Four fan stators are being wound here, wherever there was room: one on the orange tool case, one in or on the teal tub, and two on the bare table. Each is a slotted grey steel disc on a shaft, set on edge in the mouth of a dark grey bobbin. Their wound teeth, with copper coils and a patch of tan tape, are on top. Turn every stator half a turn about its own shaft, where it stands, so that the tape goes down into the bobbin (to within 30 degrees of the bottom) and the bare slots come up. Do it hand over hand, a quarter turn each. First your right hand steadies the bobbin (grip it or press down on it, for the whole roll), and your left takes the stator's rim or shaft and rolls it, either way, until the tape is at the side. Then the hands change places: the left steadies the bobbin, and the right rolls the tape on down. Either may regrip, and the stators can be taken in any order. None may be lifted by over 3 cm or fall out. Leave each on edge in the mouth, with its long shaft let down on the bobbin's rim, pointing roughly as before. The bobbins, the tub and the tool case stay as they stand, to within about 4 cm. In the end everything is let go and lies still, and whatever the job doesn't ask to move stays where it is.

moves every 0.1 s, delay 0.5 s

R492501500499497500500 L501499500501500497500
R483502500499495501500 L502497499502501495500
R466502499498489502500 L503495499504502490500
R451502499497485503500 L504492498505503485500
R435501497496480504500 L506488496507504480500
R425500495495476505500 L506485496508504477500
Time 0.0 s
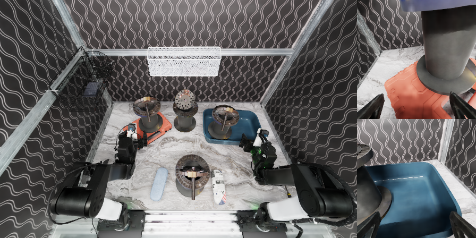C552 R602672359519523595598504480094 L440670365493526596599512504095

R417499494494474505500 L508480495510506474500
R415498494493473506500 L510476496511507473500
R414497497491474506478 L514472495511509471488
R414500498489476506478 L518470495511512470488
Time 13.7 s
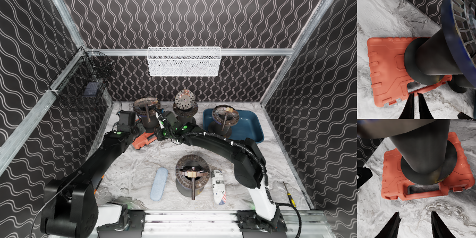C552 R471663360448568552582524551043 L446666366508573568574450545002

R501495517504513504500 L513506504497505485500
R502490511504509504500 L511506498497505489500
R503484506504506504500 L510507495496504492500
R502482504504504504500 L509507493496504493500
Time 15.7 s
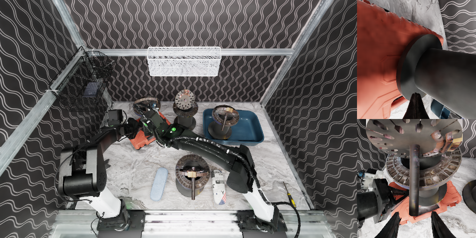C552 R465646364459552575591520535043 L446675375540568562542427553001

hold
R499503500
R500503500
R500503500
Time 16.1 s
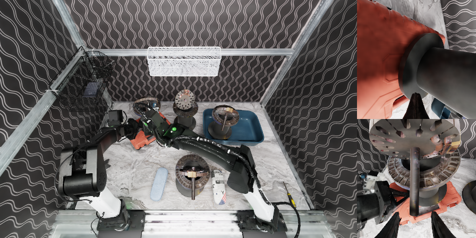C552 R465644364459551576591521535043 L446675375540568561542427554001

R500503500
R500503500
R498505502 L503501505
R497507504 L506504509
R495508508 L506508511
R494511511499500498500 L507512512
R493516512 L504514509500500500500
R493528511497500495500 L502515505499500500500
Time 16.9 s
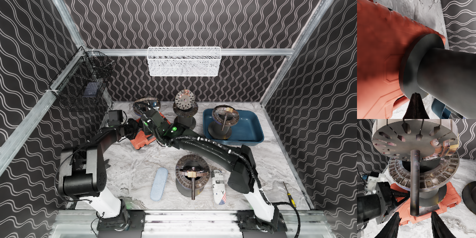C552 R465643364459551576591521535043 L446675375540568561542427554001

R496535509496500493500 L500520498495499500500
R498535509496500493500 L500526491492499501500
R499530508497500494500 L500530486489499501500
R500526507497500495500 L500534482487499501500
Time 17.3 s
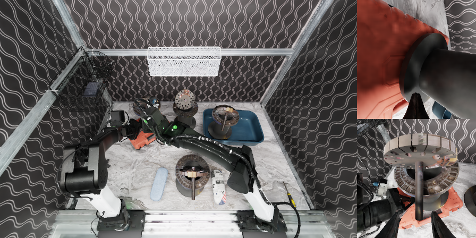C552 R463637365456546577590525536043 L447679376539569561542428555001

R500525506497500495500 L500534482487499501500
R500525506497500495500 L500533482487499501500
R500525506497500495500 L500533482487499501500
R500525505497500495500 L500533482487499501500
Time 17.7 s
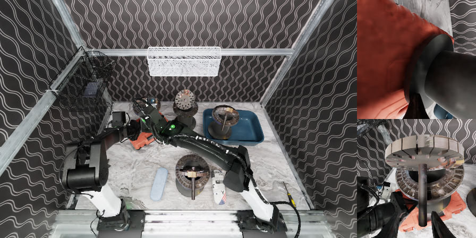C552 R462639366457547577590524536043 L447681376539570560542429556001

R500518503498500496500 L500533482487499501500
R500508500 L500533482487499501500
R499498499 L500533482487499501500
R499494499 L500533482487499501500
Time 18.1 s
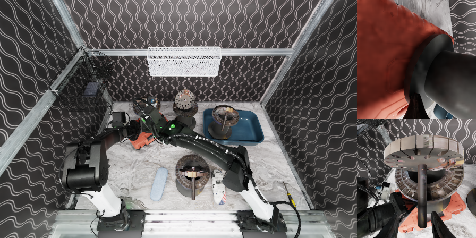C552 R462641367458548577591523535043 L447681376539570560542429556001

R499495499 L500533482487499501500
R500495499 L500533482487499501500
R500495500 L500533482487499501500
R500496500 L500533482487499501500
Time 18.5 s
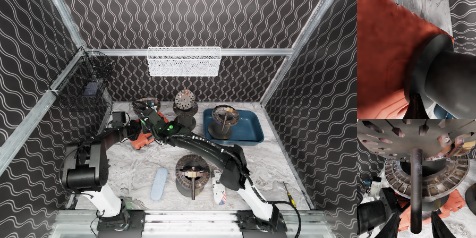C552 R462647368460552575592520535043 L447681376539570560542429556001

R500496500 L500533482487499501500
R500496500 L500533482487499501500
R500496500 L500533482487499501500
R500496500 L500533482487499501500
R500496500 L500533482487499501500
R500496500 L500533482487499501500
R500496500 L500533482487499501500
R500496501 L500533482487499501500
R501496501 L500533482487499501500
R501496500 L500533482487499501500
R500497500 L500533482487499501500
R500497500 L500533482487499501500
R501497500 L500533482487499501500
R501497500500500501460 L500533482487499501500
R501498500500500501460 L500533482487499501500
R500498500500500500479 L500533482487499501500
R500498499500500500487 L500533482487499501500
R500498499500500500487 L500533482487499501500
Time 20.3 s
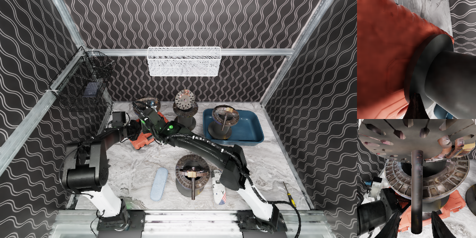C552 R462647368460552576591520535043 L447681376539570560542429556001

R500498500500500500487 L500533482487499501500
R500496500500499503490 L500533482487499501505
R499494500500498505490 L500533482487499501500
R498491499499495509490 L500533482487499501500
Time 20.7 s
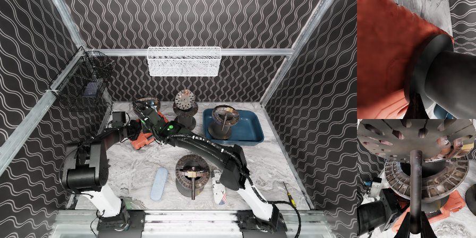C552 R462647368460552576592521535014 L447681376539570560542429556001

R496488499498493513490 L500533482487499501500
R495486498497491518490 L500533482487499501500
R493485498497490521490 L500533482487499501500
R492484498496489524490 L500533482487499501500
R492484498496488525490 L500533482487499501500
R491483498495487528490 L500533482487499501500
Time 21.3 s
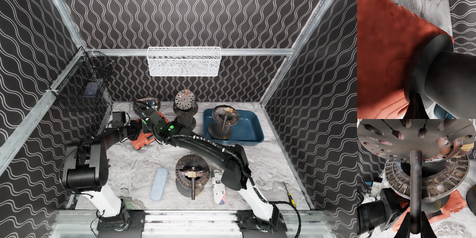C552 R462647368456551574590523537014 L447681376539570560542429556001

R491483498494487529490 L500533482487499501500
R491482497494485532490 L500532483487499501500
R492481496493484533490 L500532483487499501500
R493481496493483535490 L500532483487499501500
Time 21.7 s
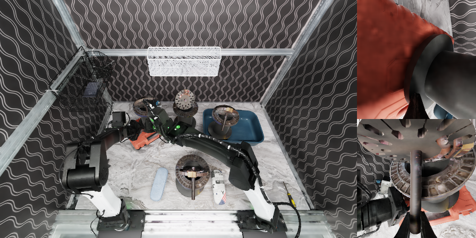C552 R462646367443546567582537544014 L447681376539570560542428556001

R493482496493482536490 L500532483487499501500
R495482495493481537490 L500532483487499501500
R496483495493481537490 L500532483487499501500
R496484496494481538490 L500532483487499501500
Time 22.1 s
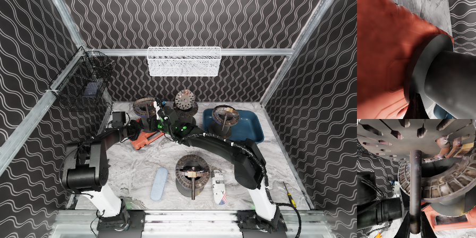C552 R462646367426535557565558550014 L447681376539570560542428556001

R497486497494481538490 L500532483487499501500
R499489496495481536490 L500532483487499501500
R501491494495481534490 L500532483487499501500
R503494494496484529490 L500532483487499501500
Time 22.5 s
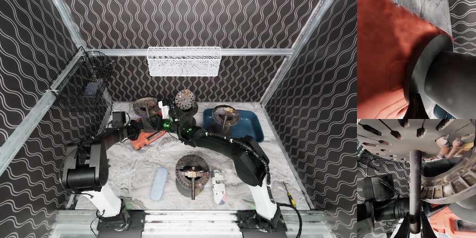C552 R461645367411516542537578550013 L447681376539570560542428556001

R503497495496485525490 L500532483487499501500
R502498495497489518490 L499532483487499501500
R502499496498491514490 L500532482487499501500
R502499496499494509490 L500532482487499501500
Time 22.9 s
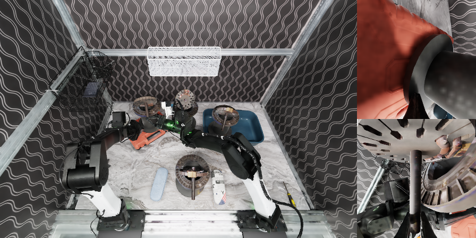C552 R460645368405489529504589546014 L447681376539570560541428556001

R501500497500495506490 L500532482487499501500
R501501497501497505490 L500532482487499501500
R501501497502497504490 L499532482487499501500
R501502497502498504490 L499532482487499501500
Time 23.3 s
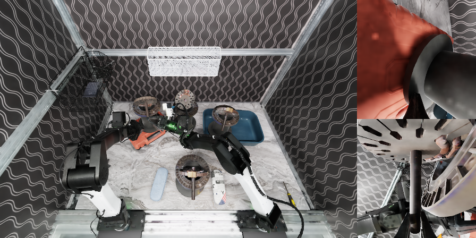C552 R460644368406472520483589542014 L447681377539569560541428556001

R501502497503498503490 L499532482487499501500
R501502497503499503490 L500532482487499501500
R501501497 L499532482487499501500
R500500498 L499532482487499501500
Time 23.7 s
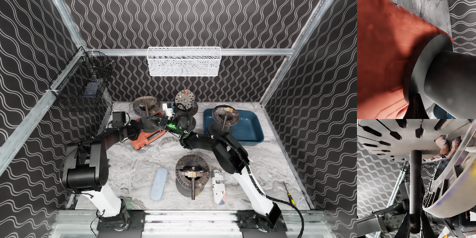C552 R460644368406470519479590539014 L447681377539569560541428556001

L499532482487499501500
L499532482487499501500
L499532482487499501500
L499532482487499501500
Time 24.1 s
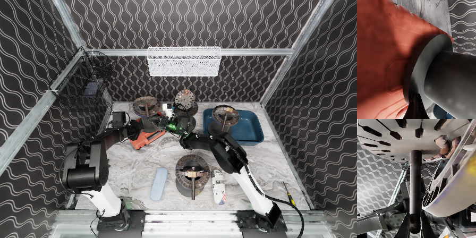C552 R460644367407468518477589540014 L447681377539569560541428556001

R501500500500500500535 L500521488491500501500
R501500500500500500535 L500511494495501500500
R502501499500500500526 L500501499499501500500
R502509501497500497500 L500491504503502500500
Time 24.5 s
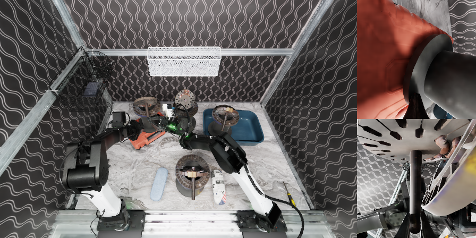C552 R461644367407467517476588540014 L447681377539569560541428556001

R507515502496500494500 L498487498501501500500
R513518502496500493500 L496482493500501500500
R519524506495503486500 L503475478495500502500
R523522510496505480500 L509467466492499503500
R525521513498512472500 L523455456491500508509
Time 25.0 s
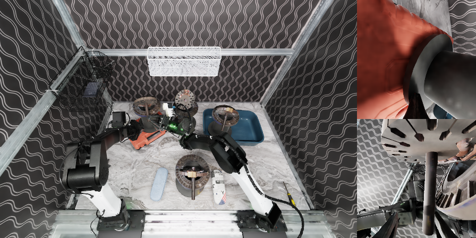C552 R461641366409462515472585545047 L447681377539569560541428556001

R525526516500517465500 L534450448490502512508
R523541515502522457496 L544447454494506517517
R523558515503526450500 L543443465498508521513
R527576513505527444483 L538440490506509525518
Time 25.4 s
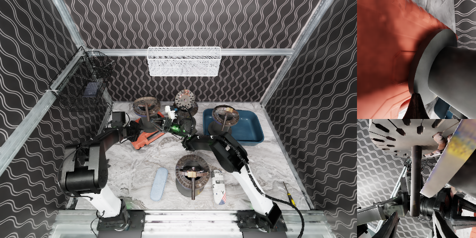C552 R466648366406470517480588543047 L447678371537574556542433561001

R532586509506527440485 L534439509513510526511
R537588503508524436479 L527440531519509528510
R543585500509522434486 L523446545522509530505
R549577500510519433484 L522454557523509532500
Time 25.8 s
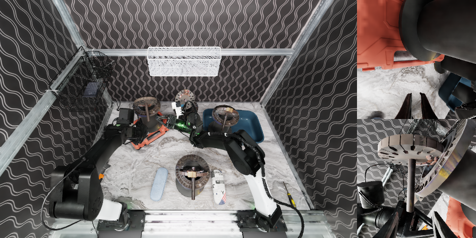C552 R474647371406494533513585551044 L464663356531582547557444560021

R553568501510516432490 L523458562524509532500
R551555506510514433494 L528466564524508533500
R548549509510512433500 L532473563524506533500
R545552512508511435500 L540485559525500529500
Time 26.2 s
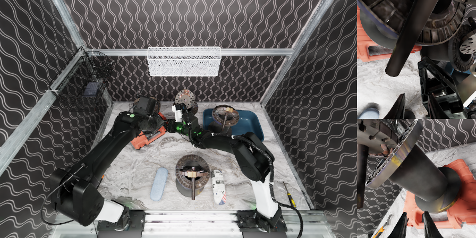C552 R479665375424532556563559551017 L478645362518581557577453543036

R544556512505511436505 L546496554525494525500
R536550508502508444505 L551500545525492514500
R531538507501508454505 L546500536525489509500
R530526506500507466505 L527495527522487503500
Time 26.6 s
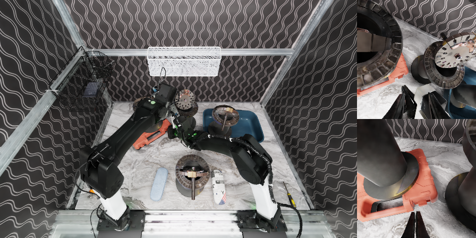C552 R488675379458554573589510544001 L489639381501571571593473526036

R528519506499507474505 L516487523520488499500
R525519501497506480505 L507481518517490497500
R521520498496505483500 L504480514514492496500
R520523494495504485500 L503480511511494495500
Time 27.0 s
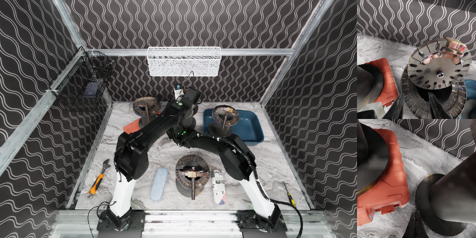C552 R493685386491558581587465535001 L506649393484557581597492525037

R519524492494503486500 L502482509509496495500
R518524492493502487500 L503484507507497496500
R517523491493502488500 L503485506506498496500
R517523491493502489500 L503486506506499496500
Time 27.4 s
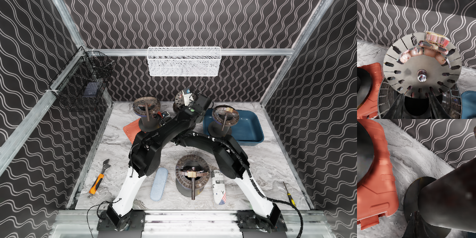C552 R495684390501554584584454529001 L510651398475546585594492532037

R515521492494502490500 L503488505505499497500
R512517493495501492500 L503489504504499497500
R509513494496501494500 L502492503503499498500
R507509496497500496500 L501496502
